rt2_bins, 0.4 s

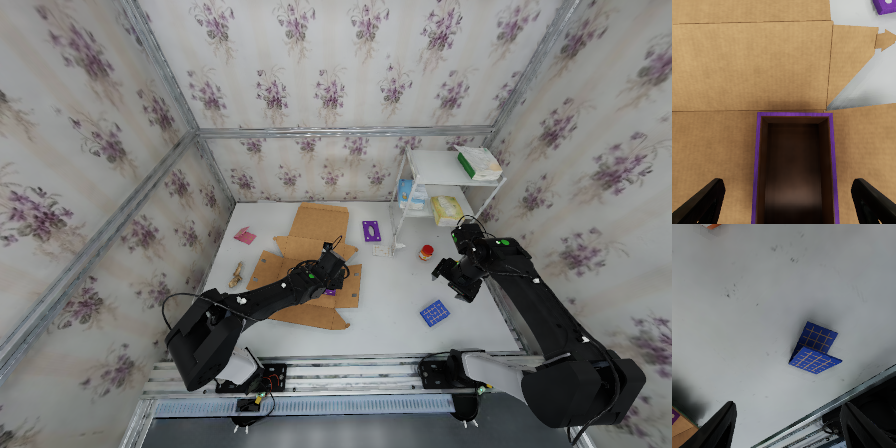R 215 -296 157, 10 1 -99, -71 -70 -8, 76. L 307 84 78, 60 -11 -79, -19 -98 -1, 90. Camera -56 59 788, 64 -1 -77, -2 -100 1

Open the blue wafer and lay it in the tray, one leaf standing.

0 115 118 108 137 146 92 48 128 127 128 128 127 128 9
